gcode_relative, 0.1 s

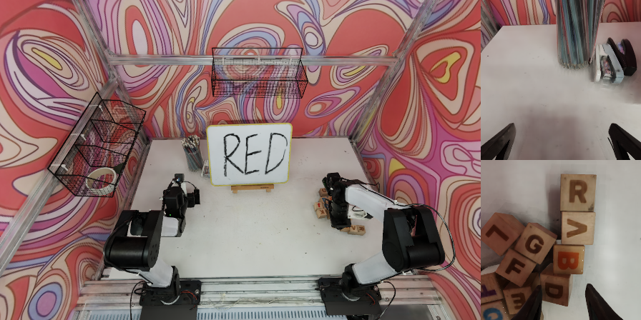R 230 -325 43, -3 -27 -96, -99 13 -1, 45. L 380 306 64, 89 7 -46, 5 -100 -5, 94. Camera -133 72 882, 64 -1 -77, -2 -100 0

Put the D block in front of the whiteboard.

T1 G91 G1 X-0.3 Y-0.2 Z-0.2 A0.0 B0.0 C0.0 S45.9
